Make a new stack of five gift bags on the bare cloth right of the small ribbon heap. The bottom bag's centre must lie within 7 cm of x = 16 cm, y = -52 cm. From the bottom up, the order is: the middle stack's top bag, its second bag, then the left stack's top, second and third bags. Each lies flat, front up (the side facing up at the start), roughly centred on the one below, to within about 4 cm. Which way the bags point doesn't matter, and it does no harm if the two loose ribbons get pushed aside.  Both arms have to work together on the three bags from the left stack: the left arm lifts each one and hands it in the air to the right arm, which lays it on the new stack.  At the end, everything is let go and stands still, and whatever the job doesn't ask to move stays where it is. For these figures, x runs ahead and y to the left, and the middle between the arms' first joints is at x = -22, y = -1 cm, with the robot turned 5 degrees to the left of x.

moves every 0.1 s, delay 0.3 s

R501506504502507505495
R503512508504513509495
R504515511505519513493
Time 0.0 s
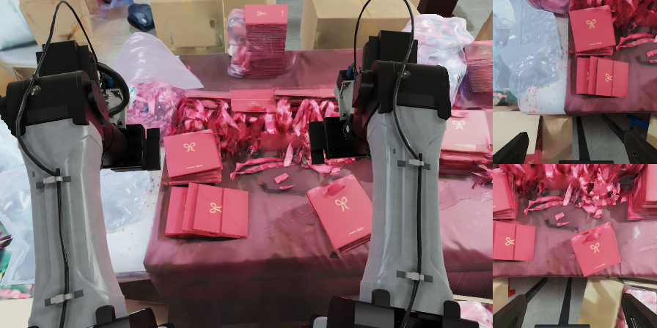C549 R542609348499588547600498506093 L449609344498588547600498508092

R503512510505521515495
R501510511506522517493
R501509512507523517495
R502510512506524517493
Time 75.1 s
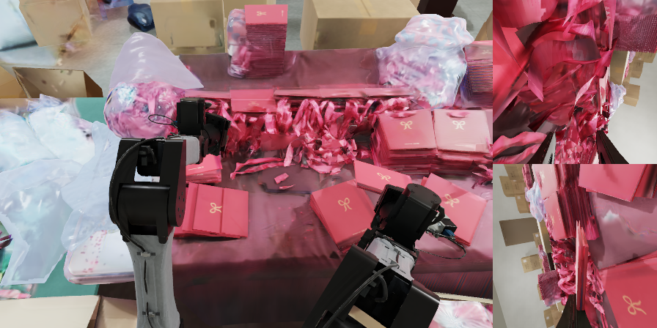C549 R585651358536541584481591464002 L488661419540550577521413545040

R544482503501506496498 L496530493494497503500
R546482503501506496498 L497526494495497503500
R547483502501506496498 L498516496497498502500
R545484502501506496498 L499505499
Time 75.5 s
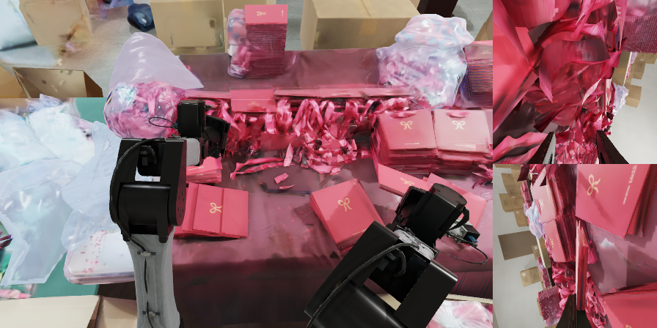C549 R598653356543544579476590463002 L487663418539551576521414547040

R544484502501506496498
R541484503501506496498
R538483502501505496498
R533483502501505496498
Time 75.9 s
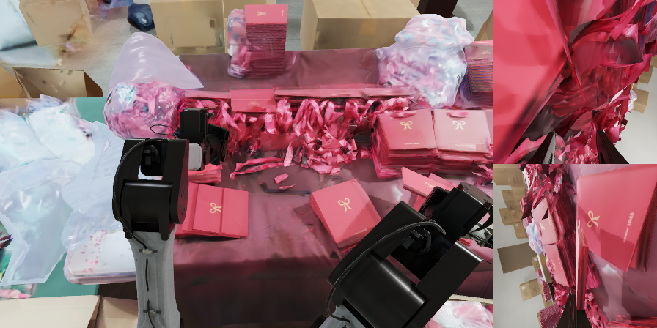C549 R610654355549547574471588463002 L487669417536555575522416550040

R527482503501503495498
R521486505502502495498
R518488506502501495498
R516490506503501495498
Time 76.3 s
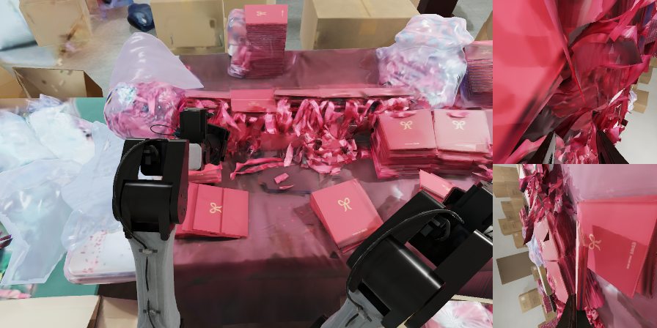C549 R620655354553549569467587463002 L487669417536555575522416550040

R516487506503500494498
R515486506504500494498
R515487506504500494498
R514488507503500494498
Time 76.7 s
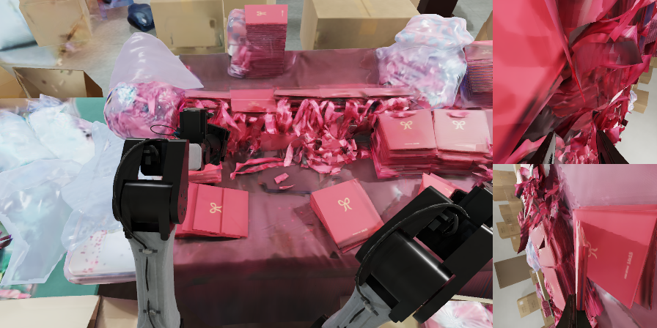C549 R623658354554550567466586463002 L487669417536555575522416550040

R512487506503500495498
R511485505503500495498
R510483505503500495498
R510483505503500495498
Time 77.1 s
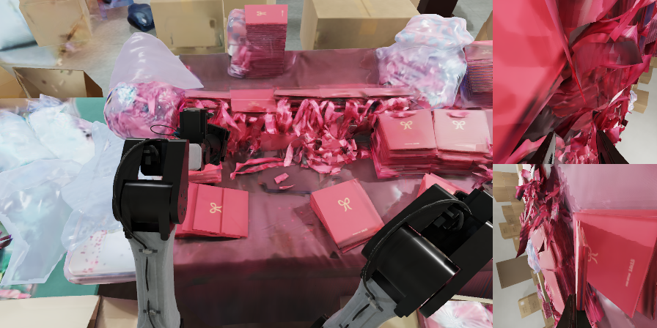C549 R624660355555549567467587464002 L487669417536555575522416550040

R510483505503500495498
R510483505503500496498
R509485505502500496498
R506488503502500497498
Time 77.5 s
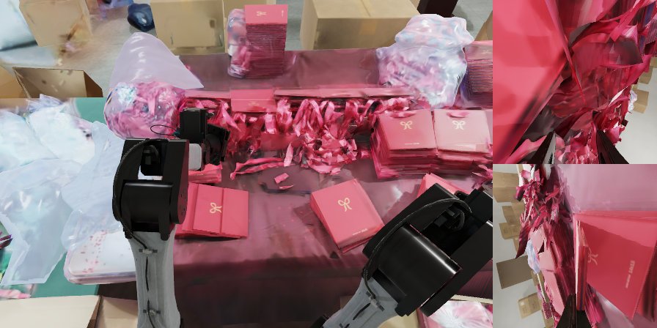C549 R625660355556549567468587464002 L487669417536555575522416550040

R502495501
R501498500
hold
hold
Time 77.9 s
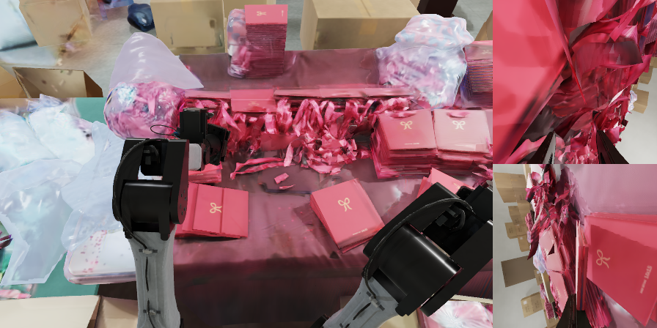C549 R627656356557545568470589466002 L487669417536555575522416550040

hold
R500511501500498500514 L493499501500499500521
R500522500 L485499502500497500521
R496531497499497501500 L485499502500497500510
R490537493498498503495 L489499502
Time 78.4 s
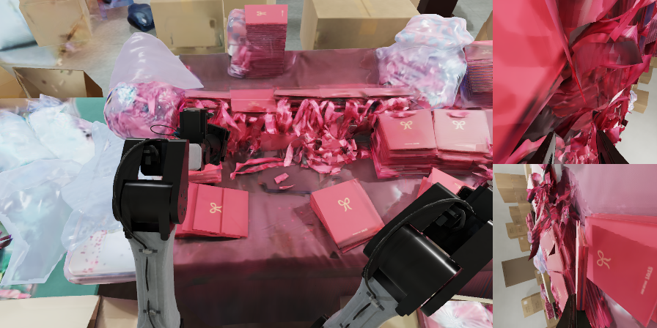C549 R627656356558544568471590466004 L487669417536555575522416550046

R485541492497498505500 L490499501
R484545492497498506504 L491499501
R485545493497498506510 L483499502500497500500
R486544494497498506507 L475499503500495500500
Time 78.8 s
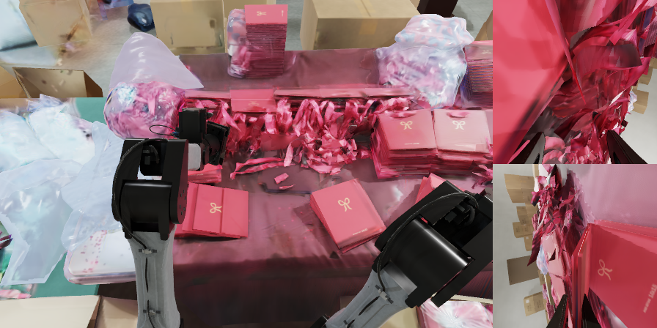C549 R630660356560540569475592469012 L486669417536555576522416550061

R482526490497498505500 L470499503500494500500
R478508486498498504500 L471499503500494500500
R475493481499498502507 L471497503500494500500
R474481478500498501507 L470495505501494500500
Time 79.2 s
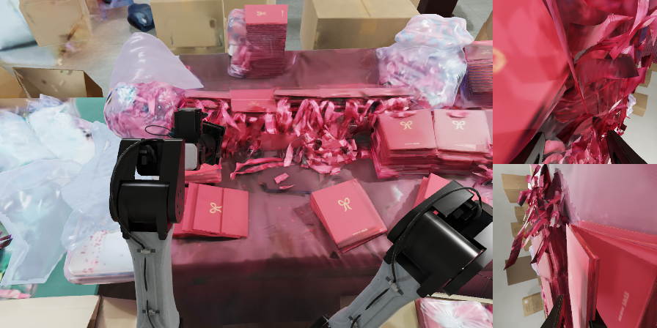C549 R629669355560541569474591468019 L482669418534555577521416551061

R481463484502497499507 L476471506503495500500
R488451491503497497500 L482447507505497500500
R487462493501498499506 L475443504508503500505
R486477492500499501505 L464440503515508499505
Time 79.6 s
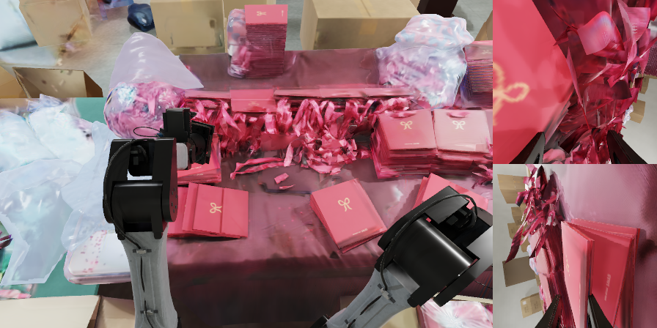C549 R625666350559543568473590467027 L474669418530555578518416552061

R486489491499499504500 L459447500517513498500
R489495493499499503500 L462463495513516497500
R492496496 L468473492511519496500
R493497499 L471479492510520496500
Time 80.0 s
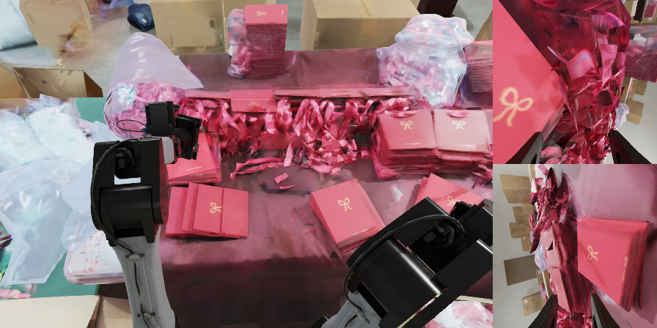C549 R622656346559544568472590467033 L464662418530553579517415551065

R493499499 L483483496509516497500
R493499499 L482488495508516497508
R493498499 L476489492508517496508
R494499499 L469485492510519496500
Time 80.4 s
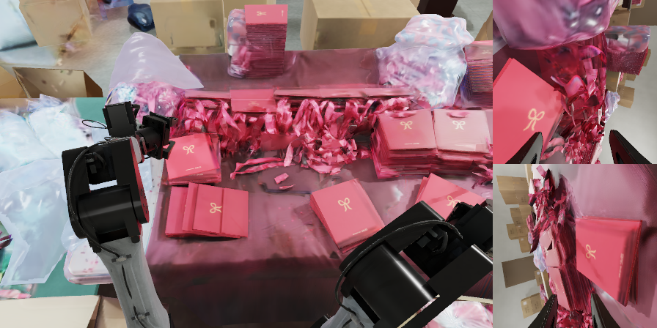C549 R621655345559545567471589466034 L450657415541546579519411542065

R495502499 L460486492513517498500
R496505499 L461488494516518499500
R496506499 L467490494517518500500
R497506498 L474501498519516502500
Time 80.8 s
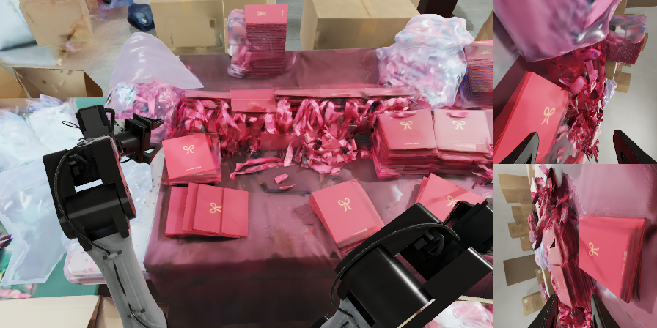C549 R620653345558544568472590467034 L443658412552543574520410538073

R498504499 L480508502520513503500
R499502500 L488508503516510503500
L497509501510507501500
L503505501507505500500
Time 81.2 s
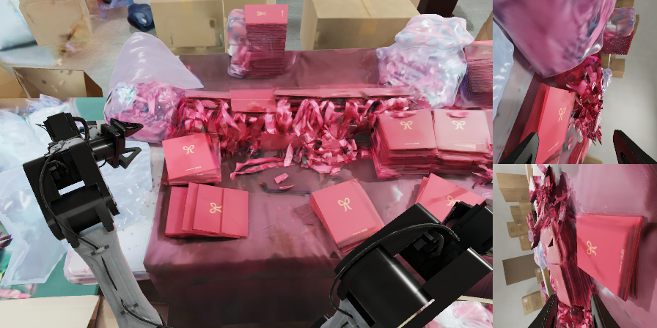C549 R619654345558545569471590466034 L428660410562533571524406524073

L504504501504504499500
L505510498501503497500
L506514497499503496500
L507515497499503496500
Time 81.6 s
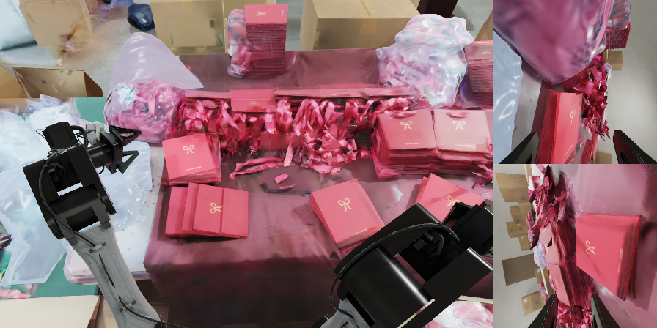C549 R619655345557545569471589466034 L426664410564529571528405514073

L508514497499503496500
L508513497499503496500
L509513497498503496500
L509512498498503496500
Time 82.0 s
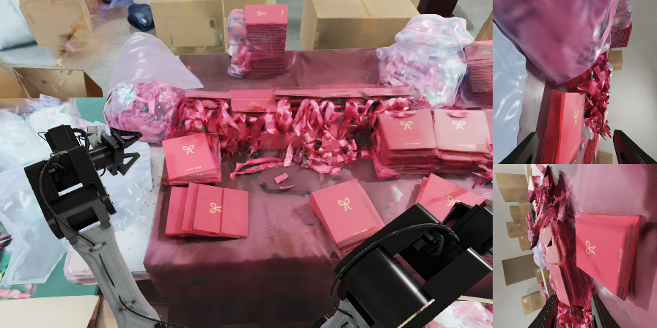C549 R619655345557545569471589466034 L426667410565529571528405514073

L509509498499503496500
L508507498499503497500
L507505498500503497500
L507505499500503497500
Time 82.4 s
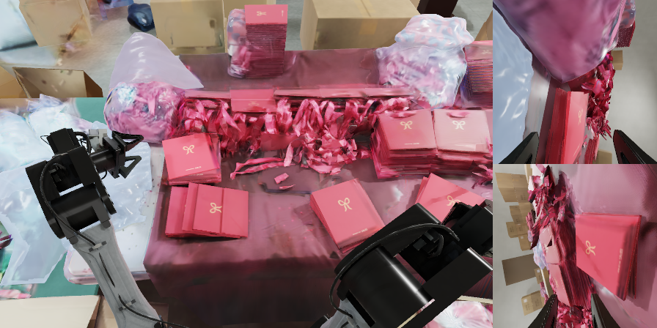C549 R619655345557545569471589466034 L427669410565529570527405515073

L507505499499503497500
L506504499499502497500
L504501500
L501497500
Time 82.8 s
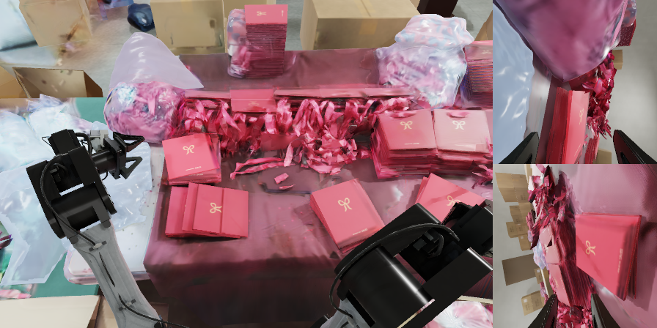C549 R619655345557545569471589466034 L427670410565529570527405515073

L500498500
hold
hold
hold
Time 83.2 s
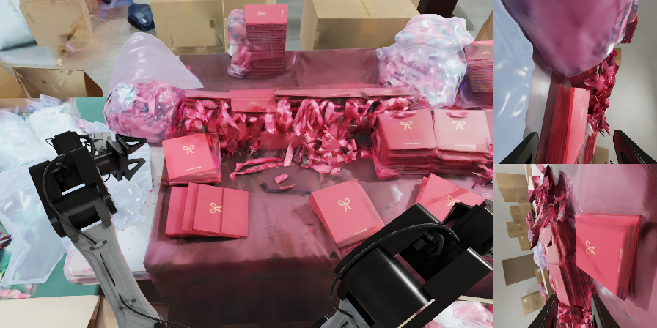C549 R619655345557545569471589466034 L429671409567528568525404515073

L497477498
L495454496
L508434500502497503500
L517411507507494509500
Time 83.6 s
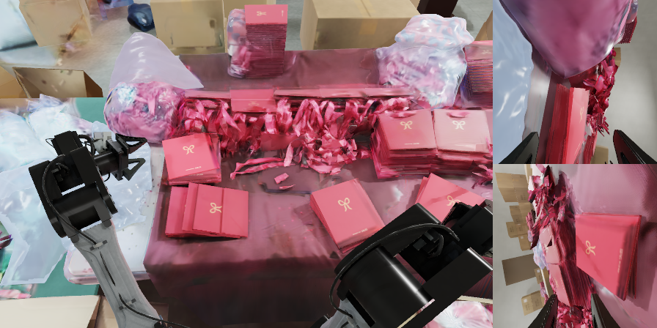C549 R619655345557545569471589466034 L429671409568528568525404515073

L516422506507495508491
L526450506501493505491
L528483505495490503495
L535498505490487501500
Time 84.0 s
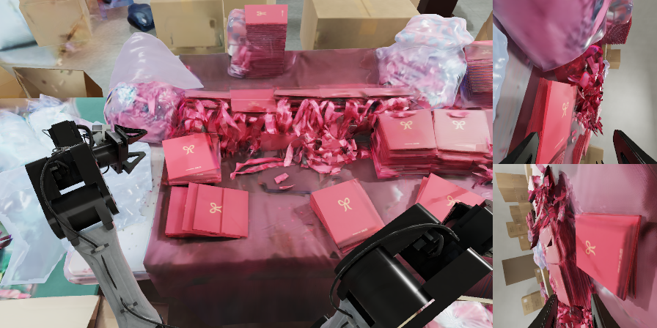C549 R619655345557545569471589466034 L433658409567529569524404517071

L523492505493489502500
L521483506495488503493
L522480507496486504493
L529482508495485504500
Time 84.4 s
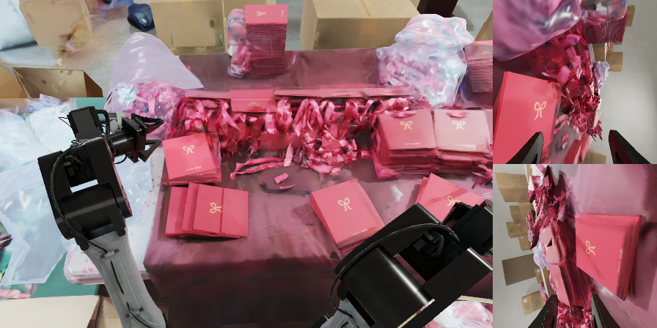C549 R619655345557545569471589466034 L445654410564533570525406521064

L536484509495485504492
L534485509495484504492
L529486509495483504500
L528486509495483504493
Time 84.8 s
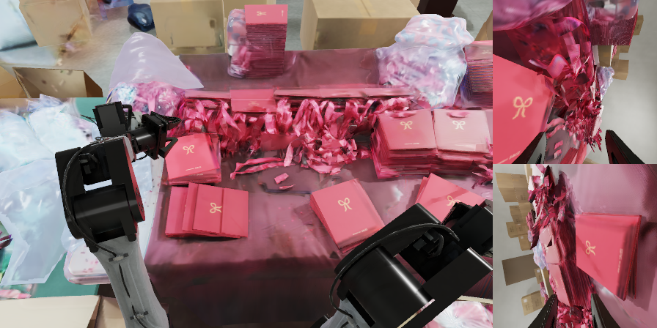C549 R619655345557545569471589466034 L457654412558538572525408529056

L527486509495483504493
L527486508494483504500
L521497508495483504495
L514501511497484504495
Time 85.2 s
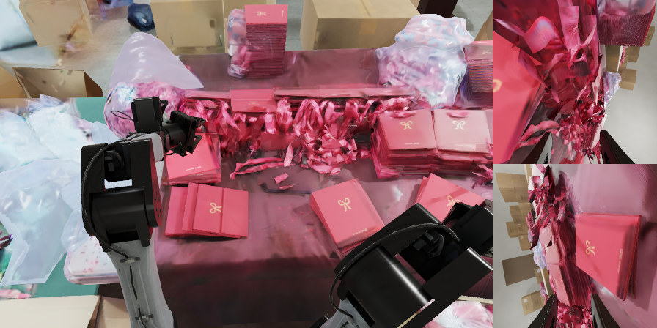C549 R619655345557545569471589466034 L471655414551545573525411538047

L507505512499486504500
L502510511499488504500
L496516509499490503500
L492518507499492503500
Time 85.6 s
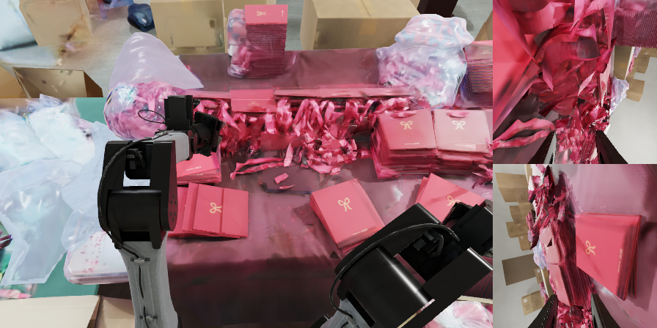C549 R619655345557545569471589466034 L485658415543553573523415548039

L491517505499493503500
L491517502499495503500
L492516500498496502500
L493515500498496502500
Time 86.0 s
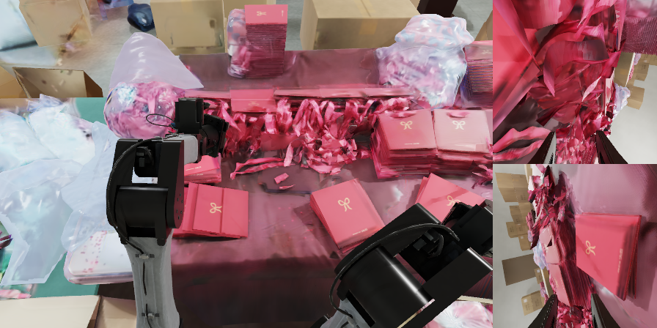C549 R619655345557545569471589466034 L486661417539553575521415549039

L493514500499496502500
L493514500499496502500
L493514499499496502500
L493511500499496503500
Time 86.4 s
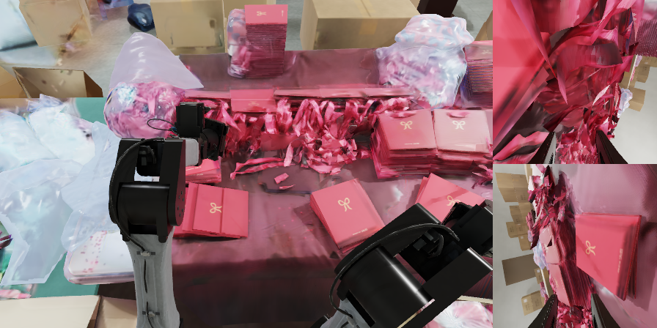C549 R619655345557545569471589466034 L486665418538554576521416549039

L493508500499496503500
L493505501499496503500
L494505500499497502500
L494505500499497502500
